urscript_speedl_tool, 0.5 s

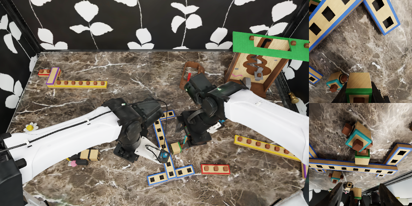R 86 616 247, -40 91 -10, 30 3 -95, 57. L -70 631 212, 0 100 3, -41 2 -91, 31. Camera 712, -1 85 53, 100 1 0

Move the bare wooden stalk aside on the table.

speedl(in_tool([0.002, -0.001, 0.010, 0.01, 0.01, 0.00]), a=5) # right
rq_move(97) # right
speedl(in_tool([0.000, 0.000, 0.000, 0.00, 0.00, 0.00]), a=5) # left
rq_move(255) # left
